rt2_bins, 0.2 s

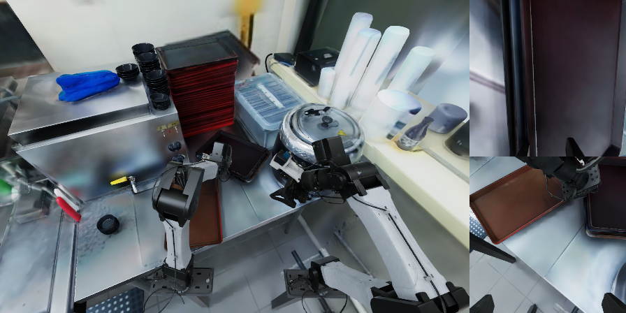R 219 -80 293, 32 62 -72, 89 -46 -1, 86. L 474 106 63, 65 -14 -75, 66 -39 64, 29. Camera -122 64 829, 65 -1 -76, 1 -100 2

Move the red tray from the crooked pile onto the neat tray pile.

0 128 128 128 128 128 128 20 119 132 144 127 127 125 174
